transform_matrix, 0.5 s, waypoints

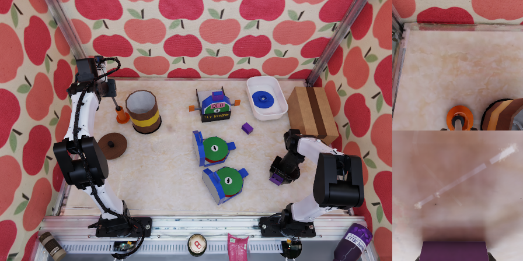R 189 -299 20, -19 15 -97, -59 -81 -1, 46. L 499 393 232, 70 4 -71, 4 -100 -1, 20. Camera -141 50 963, 51 -1 -86, 0 -100 1
right matrix: 0.783 -0.592 -0.191 0.189 -0.573 -0.806 0.147 -0.299 -0.241 -0.006 -0.971 0.020; gripper: 0.046
left matrix: 0.712 0.040 0.701 0.499 0.021 -0.999 0.036 0.393 0.702 -0.011 -0.713 0.232; gripper: 0.020

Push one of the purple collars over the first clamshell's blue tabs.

right matrix: 0.888 -0.450 0.095 0.232 -0.458 -0.885 0.084 -0.297 0.046 -0.118 -0.992 0.057; gripper: 0.000
left matrix: 0.754 0.033 0.656 0.500 0.027 -0.999 0.019 0.392 0.657 0.004 -0.754 0.228; gripper: 0.000
